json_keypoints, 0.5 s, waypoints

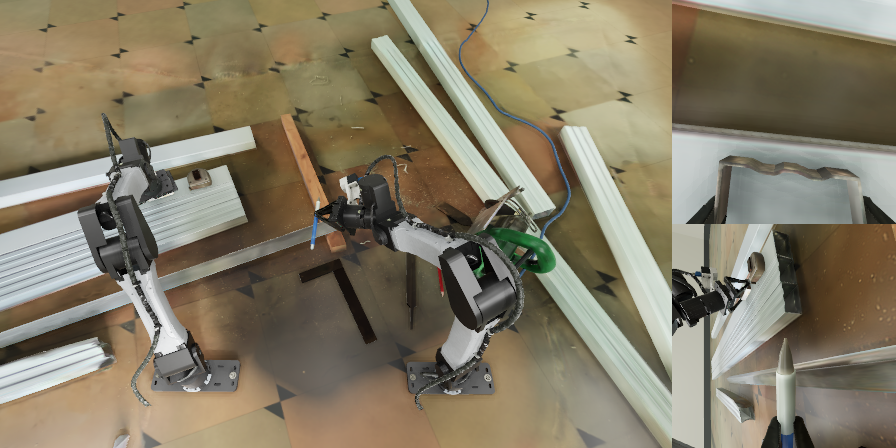R 364 15 153, 32 85 -42, 7 -46 -88, 9. L 503 504 64, 44 25 -86, 50 -86 0, 74. Camera -156 -33 932, 53 1 -85, 1 -100 0
{"right": {"points": [325.2, -87.4, 203.5, 362.5, 21.3, 166.2, 364.6, 8.0, 140.7]}, "left": {"points": [450.1, 473.6, 167.6, 526.0, 463.1, 64.0, 479.0, 544.1, 63.7]}}

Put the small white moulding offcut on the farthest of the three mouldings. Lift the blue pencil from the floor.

{"right": {"points": [333.1, -67.2, 202.4, 369.2, 42.1, 167.3, 371.2, 33.8, 149.2]}, "left": {"points": [450.4, 475.3, 168.1, 516.9, 482.7, 65.0, 490.5, 528.1, 64.6]}}
